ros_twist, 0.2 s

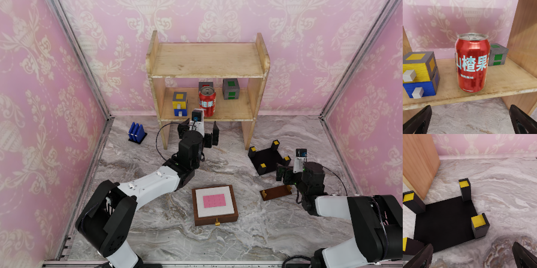R 378 -285 76, 88 5 -47, 4 -100 -4, 95. L 443 74 267, 98 -18 -9, -18 -98 1, 95. Camera -119 70 883, 64 1 -77, 0 -100 -1

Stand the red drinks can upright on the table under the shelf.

right_twist: {linear: {x: 0.000, y: 0.000, z: 0.000}, angular: {x: 0.00, y: 0.00, z: 0.00}}
right_gripper: {position: 0.095}
left_twist: {linear: {x: 0.029, y: -0.011, z: -0.001}, angular: {x: 0.04, y: 0.05, z: -0.03}}
left_gripper: {position: 0.095}
